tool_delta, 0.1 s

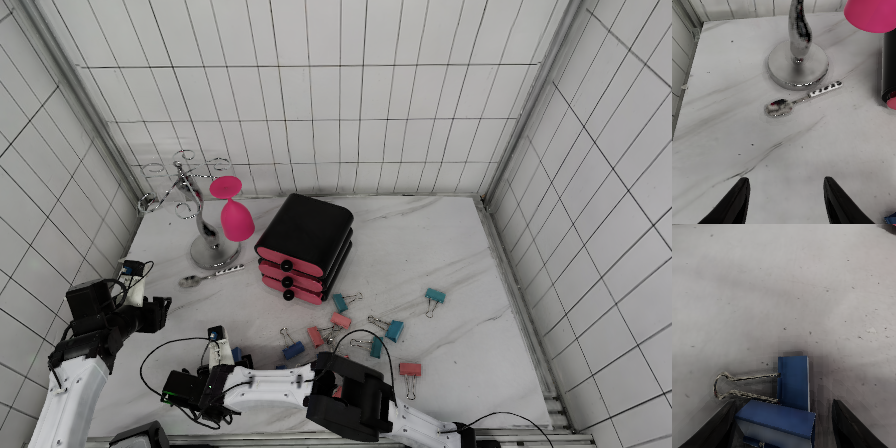R -248 876 306, -14 76 63, 97 -3 25, 68. L -410 746 403, 6 65 75, 100 -1 -7, 55. Camera 901, 0 76 65, 100 0 0

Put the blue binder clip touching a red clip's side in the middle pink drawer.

R522511472501497499501 L500500500500500500501
